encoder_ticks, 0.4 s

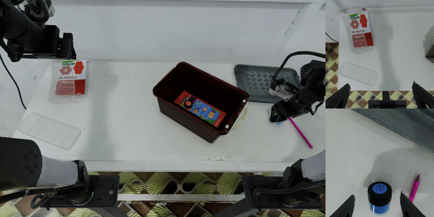R joints -17 94 52 -44 -4 -37, 272 -381 33, 11 5 -99, 34 -94 -1, 64. L joints 12 76 99 -86 6 12, 267 350 321, 48 0 -88, -2 -100 -1, 92. Camera -130 75 654, 58 -1 -82, 0 -100 2
1851,3118,2644,1549,1999,1629,64,2179,2912,3175,1074,2117,2180,92

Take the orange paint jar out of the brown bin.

1862,3025,2892,1260,1966,1575,65,2179,2912,3175,1074,2117,2180,92
